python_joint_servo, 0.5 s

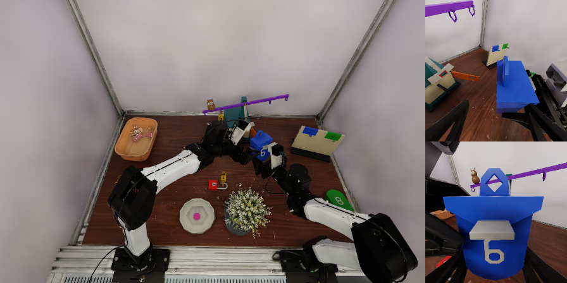R joints 24 71 22 44 -5 0, 345 -139 197, 88 47 -10, 47 -88 0, 70. L joints -40 101 76 3 25 -5, 355 -89 231, 36 -86 -36, -85 -46 24, 90. Camera -147 63 894, 62 -1 -79, 0 -100 2
right.servo_j([0.412, 1.242, 0.389, 0.761, -0.092, -0.008])
right.gripper.move(0.070)
left.servo_j([-0.693, 1.769, 1.323, 0.046, 0.439, -0.081])
left.gripper.move(0.090)

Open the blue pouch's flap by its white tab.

right.servo_j([0.416, 1.238, 0.389, 0.756, -0.083, -0.008])
right.gripper.move(0.059)
left.servo_j([-0.717, 1.859, 1.499, -0.023, 0.409, -0.090])
